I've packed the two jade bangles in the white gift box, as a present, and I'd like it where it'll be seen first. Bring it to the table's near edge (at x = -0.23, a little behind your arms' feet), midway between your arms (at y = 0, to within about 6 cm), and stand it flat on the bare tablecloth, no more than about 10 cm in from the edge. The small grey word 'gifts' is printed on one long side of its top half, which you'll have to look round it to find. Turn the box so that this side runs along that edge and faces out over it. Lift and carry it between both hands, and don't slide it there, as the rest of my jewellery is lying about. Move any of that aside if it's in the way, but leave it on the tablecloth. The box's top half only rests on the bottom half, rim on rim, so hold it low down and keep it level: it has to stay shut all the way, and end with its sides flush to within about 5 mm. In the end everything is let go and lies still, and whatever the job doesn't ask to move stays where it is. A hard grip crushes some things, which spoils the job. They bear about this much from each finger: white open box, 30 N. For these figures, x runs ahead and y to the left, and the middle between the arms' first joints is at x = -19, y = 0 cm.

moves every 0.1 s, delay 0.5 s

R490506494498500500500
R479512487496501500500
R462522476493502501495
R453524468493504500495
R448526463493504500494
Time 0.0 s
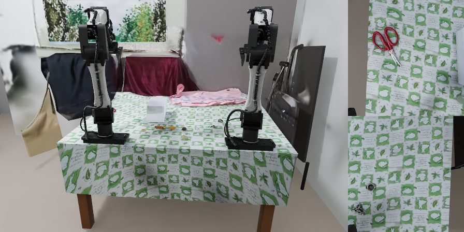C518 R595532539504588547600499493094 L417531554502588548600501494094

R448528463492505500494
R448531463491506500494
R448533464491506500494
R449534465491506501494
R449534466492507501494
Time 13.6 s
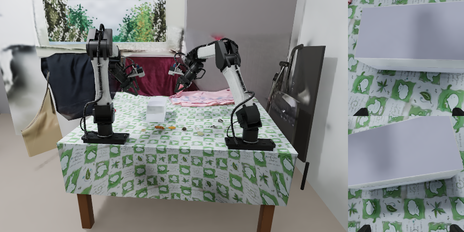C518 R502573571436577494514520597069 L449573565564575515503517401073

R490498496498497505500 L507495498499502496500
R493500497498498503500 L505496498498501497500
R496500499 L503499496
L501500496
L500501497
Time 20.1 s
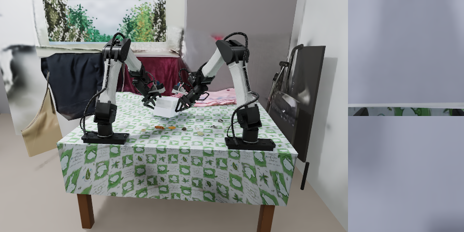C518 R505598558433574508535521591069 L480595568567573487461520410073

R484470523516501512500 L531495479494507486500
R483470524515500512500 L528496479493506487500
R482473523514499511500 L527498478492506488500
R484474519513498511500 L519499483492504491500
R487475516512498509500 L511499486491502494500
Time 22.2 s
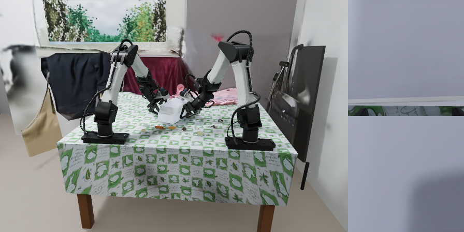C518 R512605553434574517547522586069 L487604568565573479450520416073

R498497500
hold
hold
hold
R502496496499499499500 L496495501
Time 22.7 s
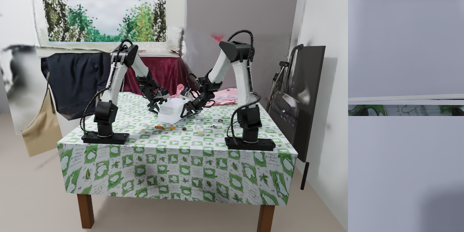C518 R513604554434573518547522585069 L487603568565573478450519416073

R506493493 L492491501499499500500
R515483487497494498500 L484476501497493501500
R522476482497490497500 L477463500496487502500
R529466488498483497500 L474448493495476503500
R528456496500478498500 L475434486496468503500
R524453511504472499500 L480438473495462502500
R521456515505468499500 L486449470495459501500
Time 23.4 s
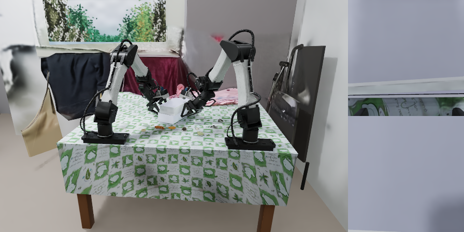C518 R513603553434573517547522585069 L486603569565573478450519416073

R516471520504465499500 L490466466493458500500
R514488521501464499500 L492475466492457500500
R511500524500467499505 L496480467494462498500
R508502527502471500505 L501481467497467497500
R505503521502477501500 L503484475499474496500
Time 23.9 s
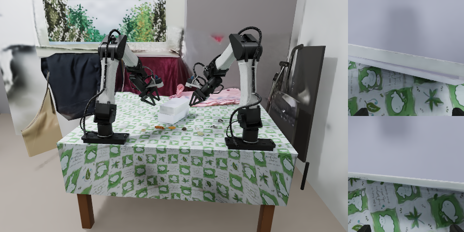C518 R524584557433574509530516594069 L475586563566575493478511403073

R503505514500482501500 L503488483500479496500
R502509500496488500500 L503491496502486496500
R501512493493493500500 L503494503503490497500
R502515488491496500500 L503495506505494497500
R501514492492498500500 L504494506506497497500
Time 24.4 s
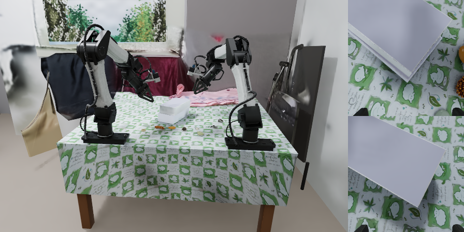C518 R528574576433574497494499600073 L471578544563577512521499402073

R501514495493499500500 L505494505507498496500
R500514496493500500500 L505493505507499496500
R501513497494500500500 L505493505507499497500
R501508498496500500500 L504493506506499497500
R501502499 L503495505504500498500
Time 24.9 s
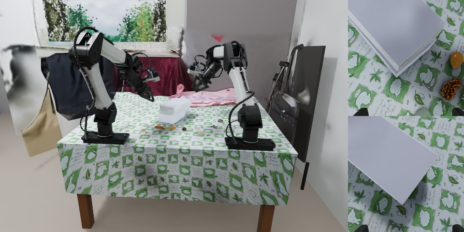C518 R528572579434575492482495598073 L470577540560578517534494406073

R500498500 L501498503
R499498500
hold
hold
hold
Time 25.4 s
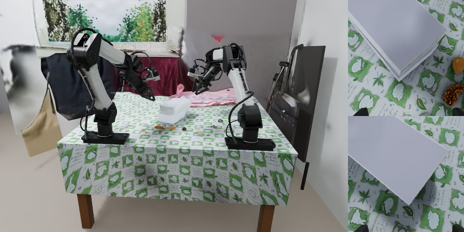C518 R528576578434574487481501598073 L471576541562576522535498406073

R497501495502506499500
R495502490504512497500
R492502479506523494500
R488491479512532491500
R485488473513536489500
R485491473512538489500
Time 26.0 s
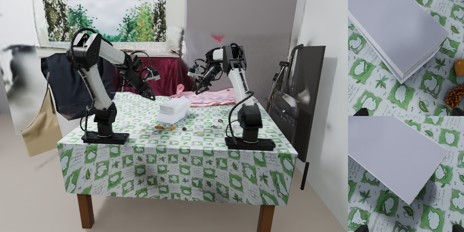C518 R528576578434574487482502598073 L472575542563575523536499407073

R486502474509540489500
R487510474507542490500
R481519484506539491500
R477525495506536493500
R477524511506528495500
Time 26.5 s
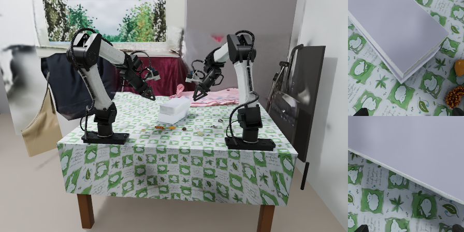C518 R526581558440580498506507600073 L472575542563575523536499407073

R480524517506521497500
R486520520506515498500
R490516517506510499500
R493507516507507500500
R494503515507506500500
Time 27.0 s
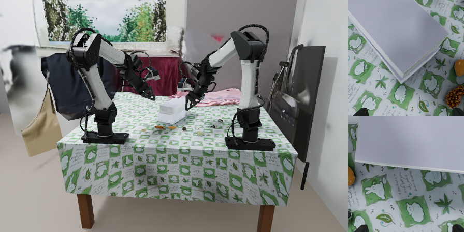C518 R519589541455588512537506593073 L472575542563575523536499407073

R495501514507505500500
R496500513508505500500
R496498514508504501500
R496497514508504501500
R497497513508504500500
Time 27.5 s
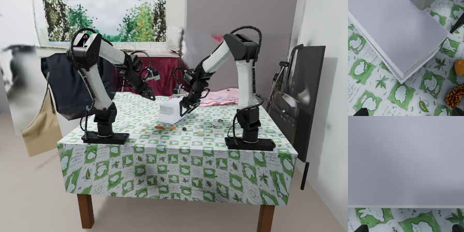C518 R513597541461591516549506587073 L472575542563575523535499406073

R497498512508504500500
R498498511507504500500
R498499508505503500500
R500500505503502500500
hold
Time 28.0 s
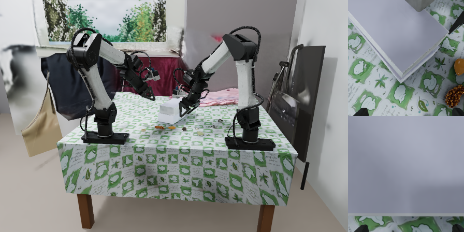C518 R513598541461591516549506587073 L472575541562575523535499406073

hold
hold
hold
hold
hold
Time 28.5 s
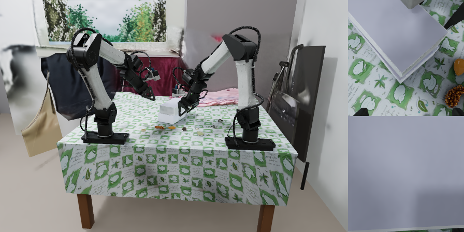C518 R512597545461589523552500585073 L472575541563575522535499406073

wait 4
R498502500
R496504502501499501500
R494506504
R492508506501500502500
R492509506
R492507506501500502500
R493505506
R493504506502500502500
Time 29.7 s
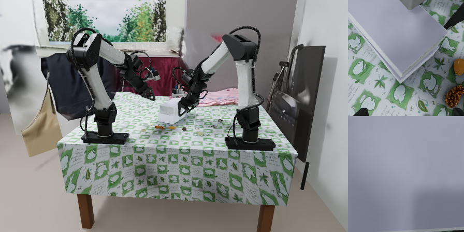C518 R512597545461589524552500585073 L472575541563575522535499406073

R494504506
R494504505
R496504504
R496503504
R496502504
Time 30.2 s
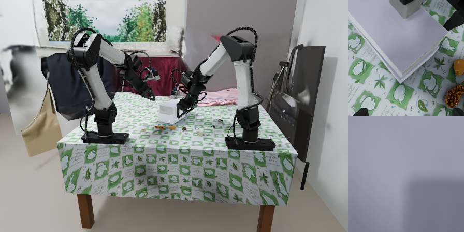C518 R510600546460588525552499585073 L472575541563575522535499406073

R497501504
R497501503
R497501504
R497500503
R498499503
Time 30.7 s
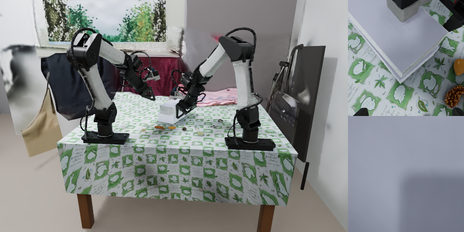C518 R509601547460588525552499586073 L472575541563575523535499406073

R498497503
R498497503
R498497503
R498497502
R498497502
R499498502
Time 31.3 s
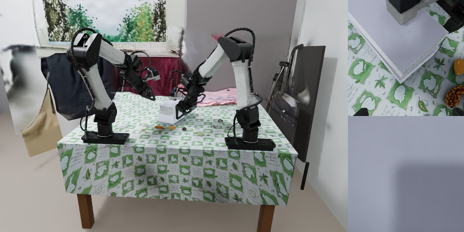C518 R508602547460588525552500585073 L472575541563575523535499406073

R499498501
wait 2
R499500501500500501500
R498500501500501501500
R498500501
R497500501500502502500
R497500501
R497500501
R498501501
R498501500
hold
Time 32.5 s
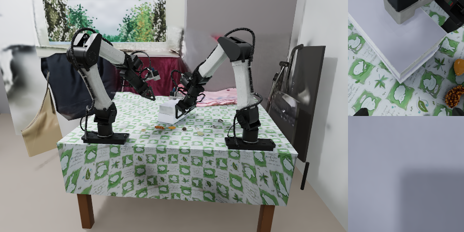C518 R508601547459588526553500585073 L472575541563575523535499406073

hold
hold
R501502499
R502502498
R502502498
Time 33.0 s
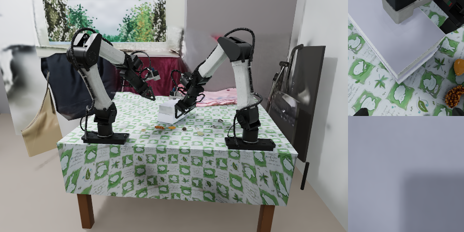C518 R507601548459587526554500584073 L472575541563575523535499406073

R502502498
R502502498
R502502498
R510503488496497499500
R519503479494495498500
R533497477493488499500
R543486480494481500500
R544476503496476502500
R539476518497471503500
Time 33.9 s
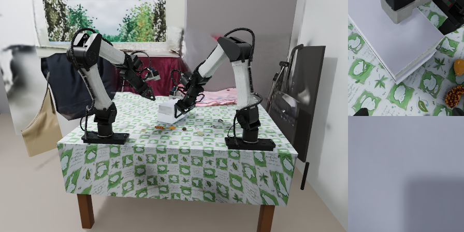C518 R507601548458587527554500584073 L472575541563575523535499406073

R532479527496467503500
R527482529495465503500
R520485525493463502500
R514484521492461501500
R495485521494462502500
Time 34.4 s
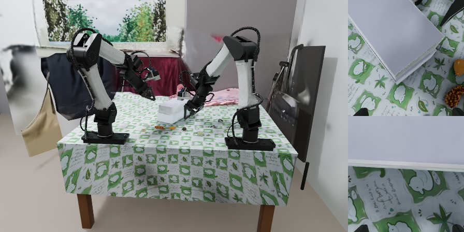C518 R520601547456588517544505589073 L472575541563575523535499406073

R482488517495464503500
R479498506497475501500
R481505497498485500500
R487506483495491500500
R491503484495494500500
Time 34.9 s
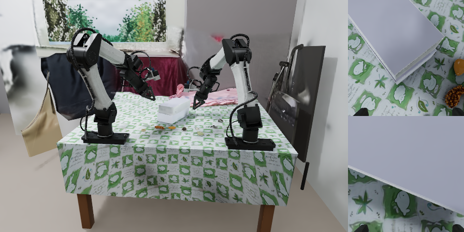C518 R528595571452588504511502599073 L472575541563575523535499406073

R497502487495496500500
R500501489495497500500
R501501489495497500500
R501501489495497500500
R501501489495497500500
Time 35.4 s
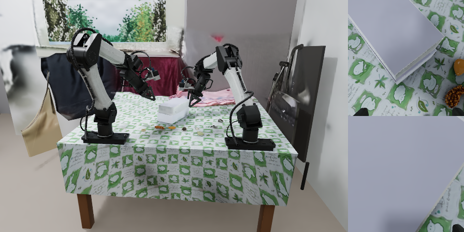C518 R521595580451587498490497599073 L472575541563575523535499406073

R501501489495497500500
R501501489495498500500
R500500490496498500500
R500498493497499501500
R499498496
R499498498
R499498500
hold
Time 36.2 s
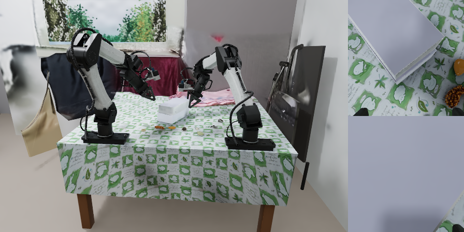C518 R521596578452588495488499599073 L472575541563575523535499406073

R500498501
hold
hold
R497501499
R494503497500500500500
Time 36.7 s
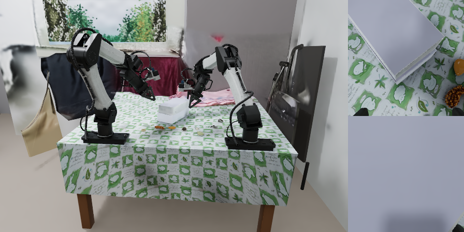C518 R520596577451587492487501599073 L472575541563575523535499406073

R491505495499499500500
R489506494
R490507494
R492509495
R494509496
R495510496498502499500
R495509497
R495508497
R496508498
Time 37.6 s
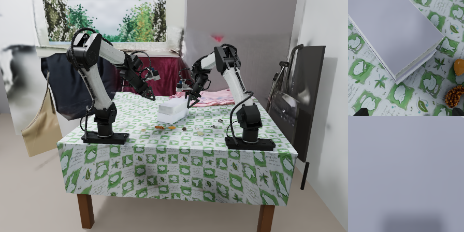C518 R517595575452587491484501599073 L472575541563575523535499406073

R496509497
R497509497
R498509497
R498509497
R499509497
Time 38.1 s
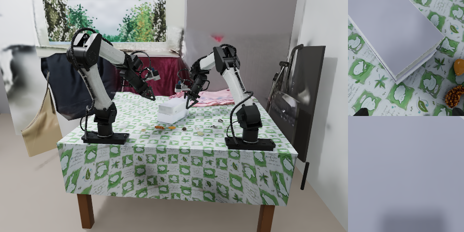C518 R516596574452587490483502599073 L472575541563575523535499406073

R499507498
R499505498
R500503498
R500502498
hold
hold
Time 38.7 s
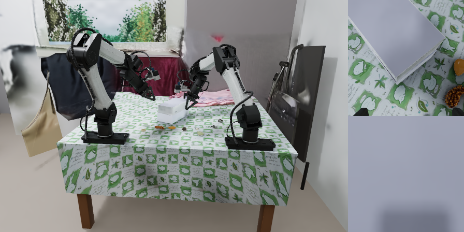C518 R515597574451587491485502599073 L472575541563575523535499406073

hold
hold
R509502499498498503500 L505514509502502496500
R517504498496496506500 L510528518503504492500
R518500502496495511500 L516540522504505491500
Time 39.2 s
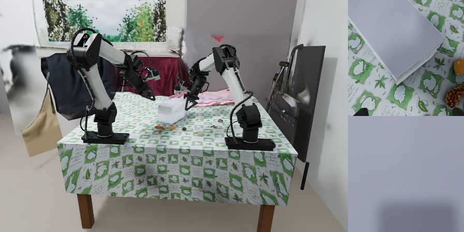C518 R515598574452587490486503599073 L472575541563575523535499406073

R518496506497494515500 L517544521505503491500
R516494509498495517500 L517538518507501494500
R511489511501495519500 L515533516508499497500
R504490513504495519500 L513529511506499498500
R500493514505495518500 L512527506504499500500
R497501510504496515500 L508524503502498500500
R496507506502497512500 L506522502
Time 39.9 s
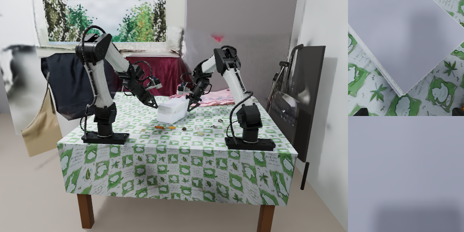C518 R519600574446583486482505598073 L475588546567572519532495406073

R494504505502499509500 L504516501502498501500
R493501503501500506500 L503512500503498500500
R495501502501500505500 L502510499502498501500
R496500503501500504500 L501513498
R497500502500500504500 L499513497499498502500
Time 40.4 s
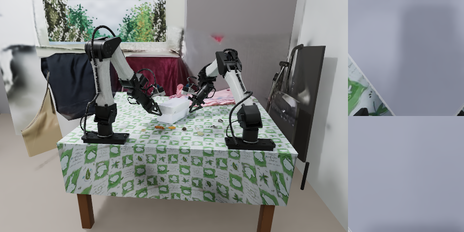C518 R520602575435574482477504597073 L480598549568570520531497405073

R499499503500501504500 L498512496499498502500
R500499503500501504500 L497510496
R501499503500501503500 L497509496
R501498504500501503500 L497509496
R501498504 L496509496499498502500
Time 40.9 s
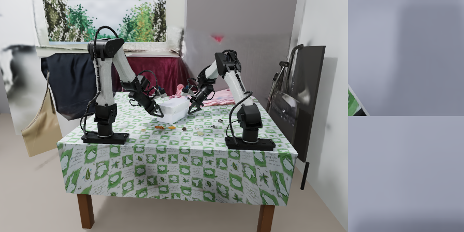C518 R517604575432571482476502597073 L482601550569569522531499405073

R502498504 L497508496
R501499503 L498506498
R501498503 L499503499
R502498503
R502498503
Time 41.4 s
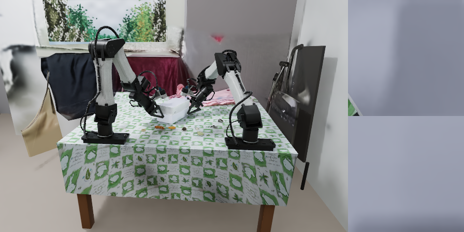C518 R517604574431570482476501597073 L482601550569569522531499405073

R502498503
R501498502
R500498502
R499499501
R499499501
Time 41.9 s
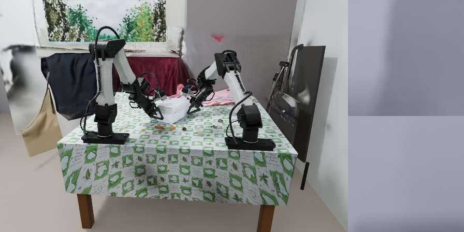C518 R516604574430569481476502597073 L481603549568570522532499405073

R500498501
R500499501
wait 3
R498497500500500500495 L504493507503500499495
R497494499500500500495 L509487514505500497495
R494494496499499501494 L511484516506500496494
R492494493498499502494 L513481518507500496494
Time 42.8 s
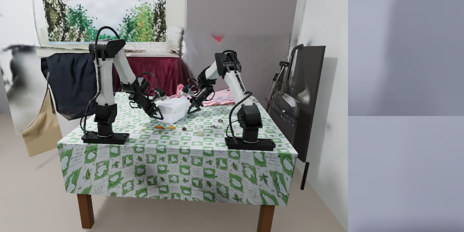C518 R517604575430569482476501597074 L481603549568570522532499405073

R487487485495498503494 L516472521510500494494
R482480477491496505494 L517463524513501493494
R477470473491495506494 L519453527515501491494
R474461471490495508494 L521443530518502489494
R475462470491496508494 L518436527518504488494
R475462470493497508495 L516431523517506487495
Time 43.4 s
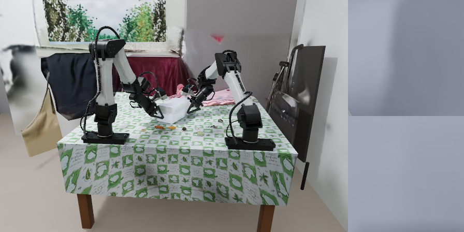C518 R516603575429568482476501597064 L482602550568569523532500405063

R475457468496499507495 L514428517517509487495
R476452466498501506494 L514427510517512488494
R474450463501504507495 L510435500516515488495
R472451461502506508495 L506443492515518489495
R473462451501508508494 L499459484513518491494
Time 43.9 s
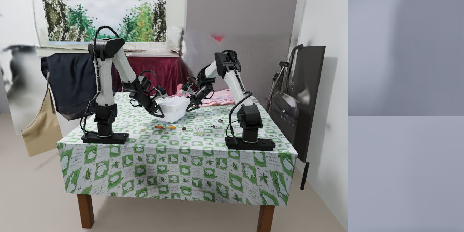C518 R516601575429568481476501597058 L483600550568570522531500405058

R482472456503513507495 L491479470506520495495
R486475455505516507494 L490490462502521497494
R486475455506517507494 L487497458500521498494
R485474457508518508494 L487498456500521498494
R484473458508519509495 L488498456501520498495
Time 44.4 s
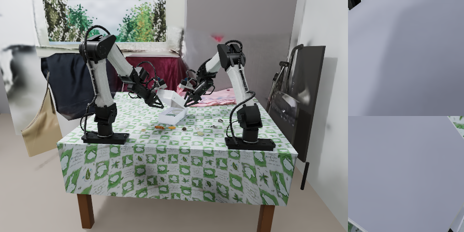C518 R513591567427567485481501598052 L484587548575563520521505402052

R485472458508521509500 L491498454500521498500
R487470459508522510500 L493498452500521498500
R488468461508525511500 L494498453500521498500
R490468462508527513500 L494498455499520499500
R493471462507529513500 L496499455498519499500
